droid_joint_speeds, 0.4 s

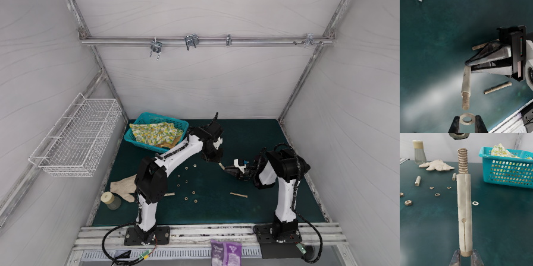R joints 9 123 30 76 -71 -20, 305 -91 58, 16 98 -10, 99 -15 7, 10. L joints -43 112 102 -62 15 -23, 299 -33 162, 5 -40 -91, -38 -85 36, 14. Camera -126 68 882, 65 -2 -76, -2 -100 1

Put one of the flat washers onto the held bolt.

[0.00, 0.00, 0.00, 0.00, 0.00, 0.00, 1.00, 0.00, 0.00, 0.00, 0.01, 0.00, 0.00, 1.00]
